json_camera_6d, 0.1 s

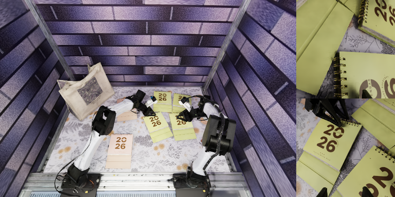R 212 117 897, -70 23 68, 60 -33 73, 42. L 41 115 1022, 76 45 47, 31 39 -87, 35. Camera 882, 1 -64 -77
{"right": {"position": [0.212, 0.117, 0.897], "rotation": [-0.389, -0.917, -0.094, 0.600, -0.329, 0.729], "gripper": 0.042}, "left": {"position": [0.041, 0.115, 1.022], "rotation": [0.574, -0.803, -0.159, 0.305, 0.390, -0.869], "gripper": 0.035}}

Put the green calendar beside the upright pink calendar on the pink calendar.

{"right": {"position": [0.212, 0.117, 0.897], "rotation": [-0.389, -0.917, -0.095, 0.600, -0.330, 0.729], "gripper": 0.042}, "left": {"position": [0.038, 0.115, 1.028], "rotation": [0.571, -0.807, -0.151, 0.323, 0.390, -0.862], "gripper": 0.035}}
